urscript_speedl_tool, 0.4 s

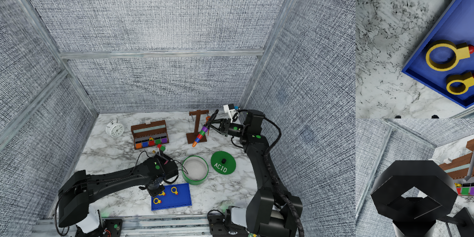R 144 528 424, -89 13 43, 31 88 36, 20. L -135 765 208, -19 98 5, 62 16 -77, 26. Camera 846, -1 76 66, 100 1 0

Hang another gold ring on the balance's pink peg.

speedl(in_tool([0.000, 0.000, 0.000, 0.00, 0.00, 0.00]), a=5) # right
rq_move(255) # right
speedl(in_tool([0.042, 0.094, 0.006, 0.09, -0.23, 1.36]), a=5) # left
rq_move(182) # left
